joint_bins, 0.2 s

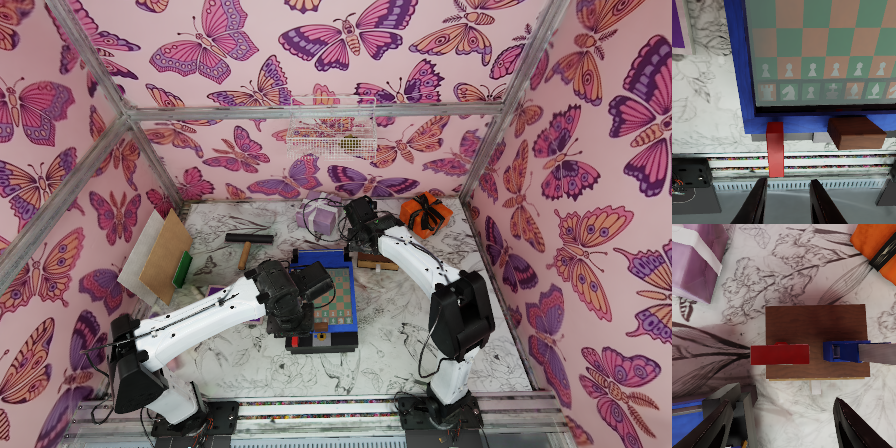R joints 27 106 90 -50 18 31, 419 -147 153, 50 -7 -87, -14 -99 0, 70. L joints -59 95 88 -81 1 -59, 156 47 169, 0 -5 -100, 1 -100 5, 30. Camera -93 -46 888, 63 -1 -78, -2 -100 -1

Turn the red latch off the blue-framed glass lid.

128 128 128 128 128 128 193 128 127 126 130 128 127 85
